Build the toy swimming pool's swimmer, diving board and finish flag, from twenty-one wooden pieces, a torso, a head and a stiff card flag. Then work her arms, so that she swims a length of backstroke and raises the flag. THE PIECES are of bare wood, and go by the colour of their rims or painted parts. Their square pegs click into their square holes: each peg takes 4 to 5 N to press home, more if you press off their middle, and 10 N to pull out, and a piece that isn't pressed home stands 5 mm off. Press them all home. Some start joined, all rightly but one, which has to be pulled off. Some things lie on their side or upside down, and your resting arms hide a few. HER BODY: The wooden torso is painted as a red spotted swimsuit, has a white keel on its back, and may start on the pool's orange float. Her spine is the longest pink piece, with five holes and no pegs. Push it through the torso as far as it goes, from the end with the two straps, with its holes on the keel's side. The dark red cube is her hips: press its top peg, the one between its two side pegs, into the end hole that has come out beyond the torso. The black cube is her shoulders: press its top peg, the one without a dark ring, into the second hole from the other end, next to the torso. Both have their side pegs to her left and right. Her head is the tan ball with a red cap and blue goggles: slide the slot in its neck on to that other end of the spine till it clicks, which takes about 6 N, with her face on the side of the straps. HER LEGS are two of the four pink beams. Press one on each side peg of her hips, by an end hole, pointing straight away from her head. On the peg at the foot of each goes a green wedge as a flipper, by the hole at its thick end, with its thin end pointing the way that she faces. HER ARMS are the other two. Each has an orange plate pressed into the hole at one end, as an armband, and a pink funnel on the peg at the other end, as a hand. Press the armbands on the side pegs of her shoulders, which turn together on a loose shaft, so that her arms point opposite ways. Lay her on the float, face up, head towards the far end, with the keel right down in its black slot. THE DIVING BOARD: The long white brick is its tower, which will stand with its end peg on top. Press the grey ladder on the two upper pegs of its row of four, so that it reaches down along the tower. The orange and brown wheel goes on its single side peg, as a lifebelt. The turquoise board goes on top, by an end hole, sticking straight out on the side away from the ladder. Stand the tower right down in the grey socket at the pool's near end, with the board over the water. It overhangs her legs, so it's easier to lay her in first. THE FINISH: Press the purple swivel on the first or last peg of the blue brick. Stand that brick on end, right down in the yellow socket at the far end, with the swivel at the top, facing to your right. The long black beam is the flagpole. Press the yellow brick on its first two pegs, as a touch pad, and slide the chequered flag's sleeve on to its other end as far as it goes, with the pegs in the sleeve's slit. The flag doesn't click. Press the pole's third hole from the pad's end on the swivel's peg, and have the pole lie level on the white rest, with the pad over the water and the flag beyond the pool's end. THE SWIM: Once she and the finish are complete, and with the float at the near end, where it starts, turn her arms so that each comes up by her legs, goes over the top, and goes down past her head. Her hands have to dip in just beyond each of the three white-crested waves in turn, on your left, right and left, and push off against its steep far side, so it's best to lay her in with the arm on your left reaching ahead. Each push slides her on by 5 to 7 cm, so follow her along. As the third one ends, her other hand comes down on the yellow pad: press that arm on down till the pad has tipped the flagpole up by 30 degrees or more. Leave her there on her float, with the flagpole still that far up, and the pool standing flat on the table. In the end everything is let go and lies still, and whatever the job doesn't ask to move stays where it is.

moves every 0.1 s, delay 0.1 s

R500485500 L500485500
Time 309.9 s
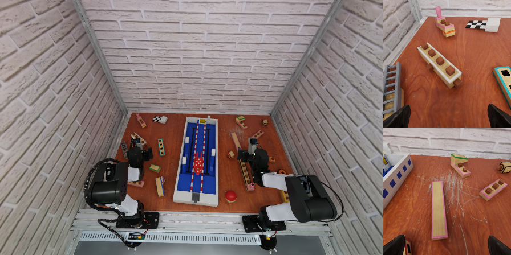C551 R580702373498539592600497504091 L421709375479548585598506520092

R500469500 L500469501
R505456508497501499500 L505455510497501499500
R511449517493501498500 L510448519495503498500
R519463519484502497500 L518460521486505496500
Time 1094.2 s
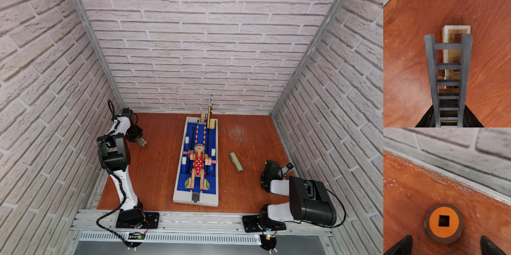C551 R629718338575553541548500412075 L412710392501599516563487577031

R502492505503501498500 L504489506504500500490
R502492505503501498500 L504489506503500500490
R502492505503501498500 L504489506503500501490
R502492505503501498500 L504489506503500501490
R502492505503501498500 L503489506503500501490
R502492504503501498500 L502489506503500501490
R502492504503501498500 L502489506503500501490
R502493503503501499500 L502489506503500501490
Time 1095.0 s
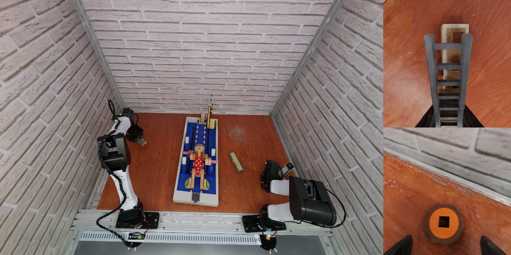C551 R629718338575552541548501412075 L412710392501599516563487577031

R502494503 L501489506503500501490
R501494503 L501489506503500501490
R501494504 L501489506503500501490
R501494504 L501489506503500501490
R501494503 L502489506503500501490
R501494503 L502490505503500501490
R501494503 L501491504
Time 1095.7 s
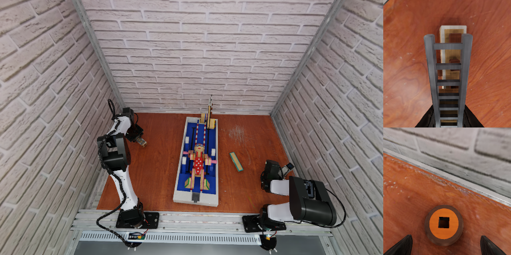C551 R629718338575552541548501412075 L413709393501599517563486576031

R501494503 L500492503
R501494503 L500492502
R501494503 L500493502
R501494503 L500493503
R501494503 L500494503503500502490
R502494503 L500494503503500502490
R502495503 L500494503503500502490
R501496503 L500494502503500502490
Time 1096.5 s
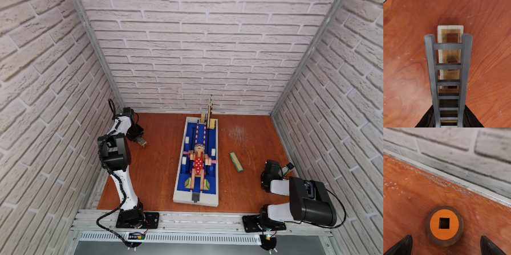C551 R629717338575551541548501412075 L413709393501598517563486576031

R500496503 L499495502
R501496503 L499495501
R501496502 L499494501
R501496502 L499494500
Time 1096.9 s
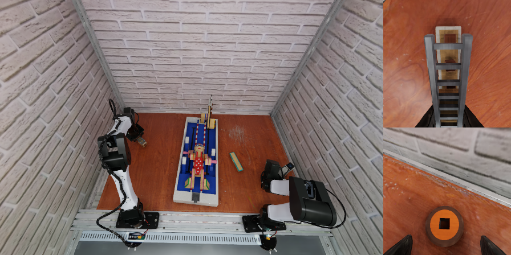C551 R629717338575551541548501412075 L413709394500598518564486576031

R501496502 L499494500
R501496502 L499494500
R501496502 L499494500
R501496502 L499494500
R501496502 L499494500
R501496502 L499495500
R500496502 L499497500
R500496502
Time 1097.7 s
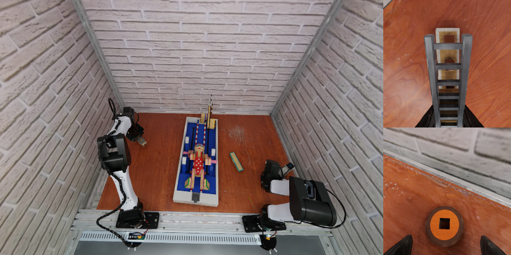C551 R629717338575551541548501412075 L413708394499598520564485576031

R500496502
R501497502
R501497502
R501497502
R501497502
R501497502
R501497502
R501497502
R501498501
hold
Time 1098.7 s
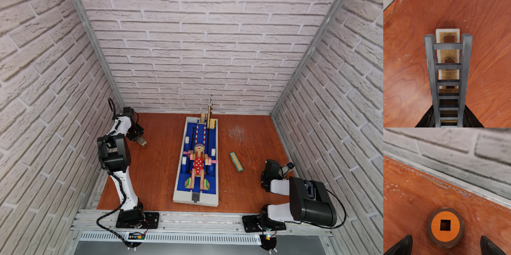C551 R629716339576550542547502412075 L413708394499598520564485576031

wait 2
L500503501
L500506501
L500506501
L500506501
L500504501
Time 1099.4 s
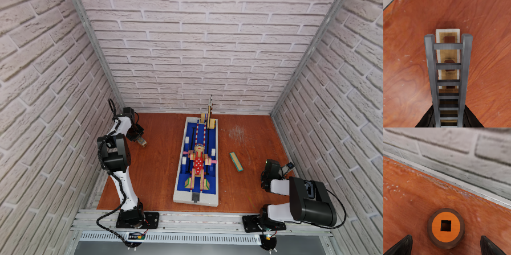C551 R629716339576550542547502412075 L413708394499598520564485576031

L500504501
L500504500
L500504500
L500504500
L500504500
L500504500
L500504500
L500504500
L500504500
L500504500
L500504500
L500504500
L500504500
L500504500
L500504500
L500504500
L500504500
L500504500
L500504500
L500504500
L500504500
L500503500
L500503500
hold
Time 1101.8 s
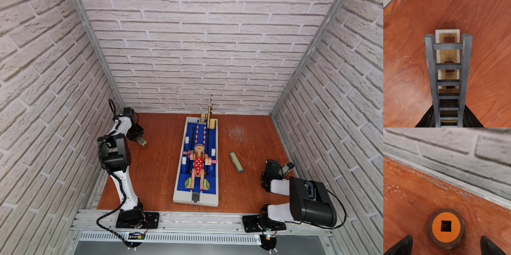C551 R629716339576550542547502412075 L413709394499598520564485576031

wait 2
L500502501
L500503501499500499490
L500505501
L500505501
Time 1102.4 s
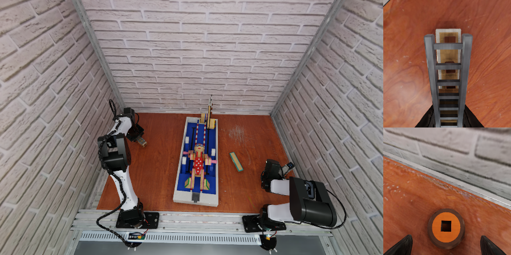C551 R629716339576550542547502412075 L413710394499598519564486576031

L501504502
L501505501
L500506501
L500507501
L500507501
L501507501
L501507501
L501507501
L500507501
L500507501
L501507501
L501507501
L501507501
L500507501
L501507501
L500508501
L500509501499500499490
L500509502
L500509503
L500509504
L500509505
L500508507
L500508508
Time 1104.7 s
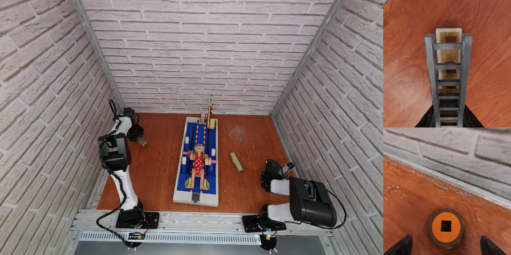C551 R629716339576550542547502412075 L413710394499598518563486576031

L500508509
L499508510
L499507511
L498507511
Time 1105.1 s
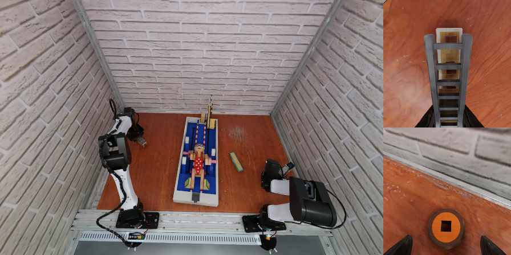C551 R629716339576550542547502412075 L413710394500599517563487576031

L498508512500501497490
L498509512498501494490
L499511513495501492490
L500512512493501492490
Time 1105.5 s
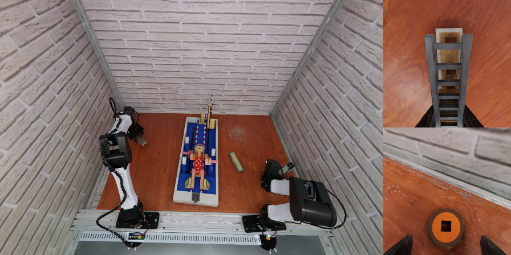C551 R629716339576550542547502412075 L412710395503599513563489577031

L501513509491501495490
L503510501488501498490
L503510501489501502490
L502509500489501504490
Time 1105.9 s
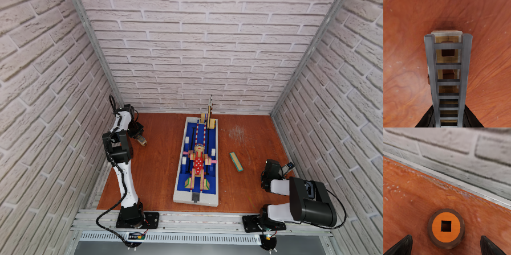C551 R629716339576550542547502412075 L412712398506600504563494578031

L501509499492501504490
L501509498494500503490
L502515494495500501490
L502521489494500500490
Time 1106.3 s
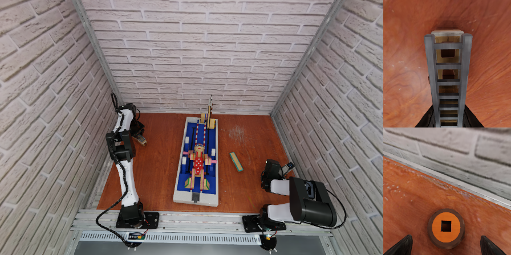C551 R629716339576550542547502412075 L412713398502600499563499578031

L502527488492501500490
L502529486491501500490
L503531485490501500490
L502531485490501500490
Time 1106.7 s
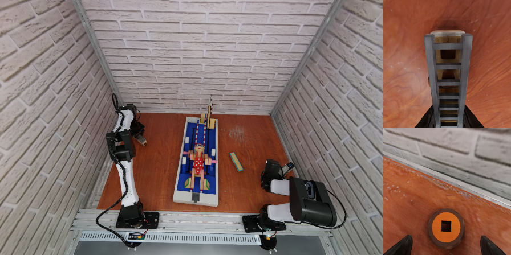C551 R629716339576550542547502412075 L412714398502600499563499578031

L502534484489501499490
L503537483489501499490
L503540482488501499490
L503542481487501499490
L503544481486501499490
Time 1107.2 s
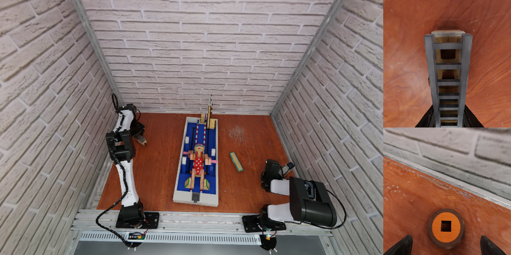C551 R629716339576550542547502412075 L412714398502600499563499578031

L503546480486501499490
L503546480486501499490
L503546480486501499490
L503546480486501499490
L503546480486501499490
L503546480486501499490
L503546480486501499490
L503546480486501499490
L503546480486501499490
L502532486490500499490
L501518492494500499490
L501506496497500500490
L500494499500500500490
L500488499
L500483499
L500483499
L501484497
L501488494
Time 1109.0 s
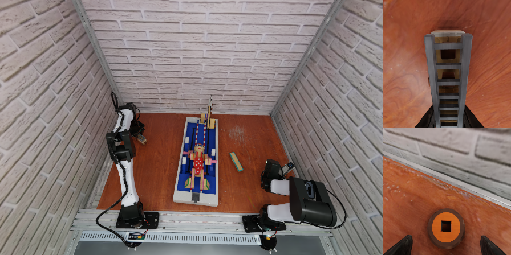C551 R629716339576550542547502412075 L411712400501600501563498578031

L501489494
L501489495
L501489496
L501489496
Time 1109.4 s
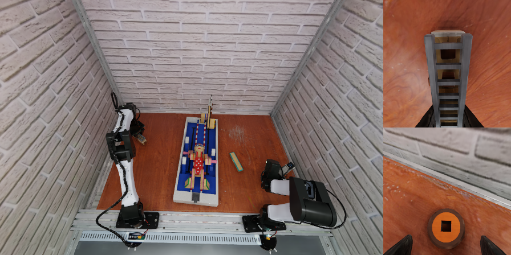C551 R629716339576550542547502412075 L412712400502600501563498578031

L501489496
L501490495
L501490495
L501490496
L501490495
L501490496
L501490495
L501490495
L501490495
L501490495
L501490495
L501490495
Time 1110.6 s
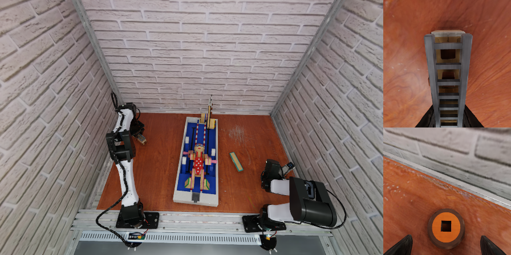C551 R629716339576550542547502412075 L412712399502600500563499578031

L501490496
L500491498
L500492499
L500494500
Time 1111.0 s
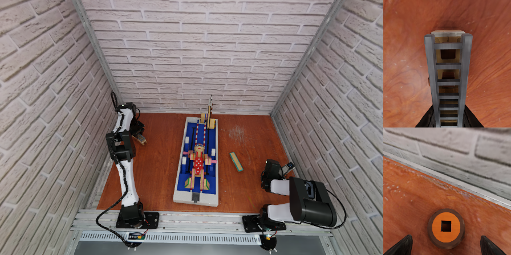C551 R629716339576550542547502412075 L412711398502600499563500578031

L500494500
L500494501
L500494501
R504505502 L500494501
R507509504500501500500 L500495500
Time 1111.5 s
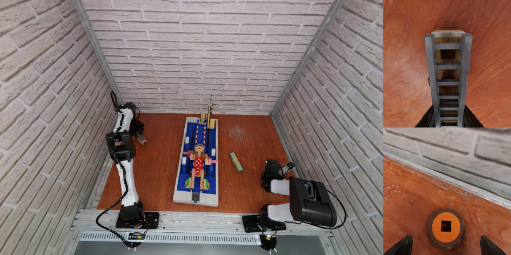C551 R629716339576550542547503412075 L412711398502600499563500578031

R508512505 L500495500
R505509505 L500495500
R504505508 L500495500
R504504509 L500495500
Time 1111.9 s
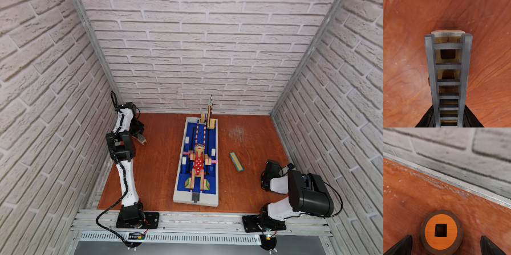C551 R632719339577550540545502411075 L412711398502600499563500578031

R505508508 L500495500
R505508509 L500495500
R504507510 L500495501
R503505510 L500495501
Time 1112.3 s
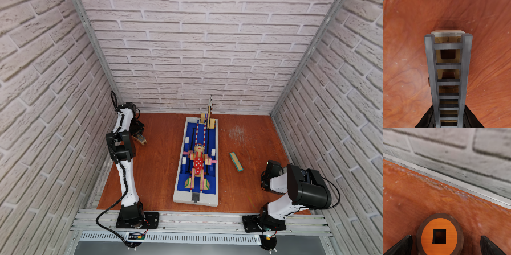C551 R633721339577550539544501410075 L412711398502600499563500578031

R502502510 L500496501
R501501509 L500497501
R501500508 L500497501
R500501507 L500497501
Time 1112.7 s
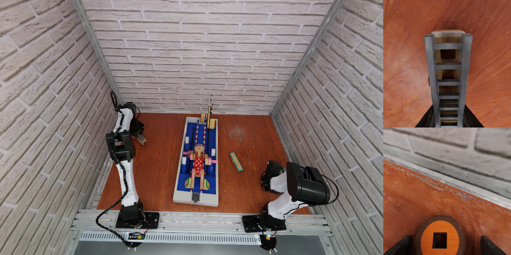C551 R634722340577550540545502411075 L412710398502600499563500578031

R500502507 L500497501
R500502507 L500497501
R500502506 L500497501
R500502506 L500497501
R500502506 L500497501
R500502506 L500497501
R500502506 L500497501
R500502506 L500497501
R500502506 L500497501
R500502505 L500497501
